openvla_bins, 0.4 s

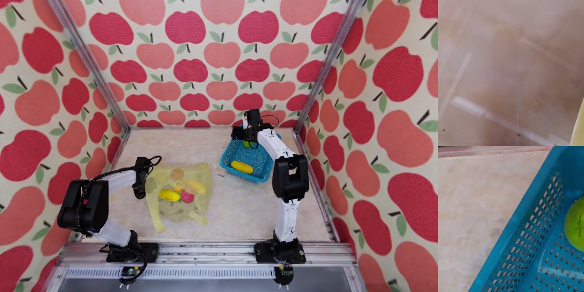R 116 -54 957, -28 5 96, 96 8 27, 93. L -362 237 924, -7 50 86, 87 -38 30, 5. Camera 879, -1 -64 -77

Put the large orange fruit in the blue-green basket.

90 151 117 124 104 102 254 128 128 128 128 128 128 6
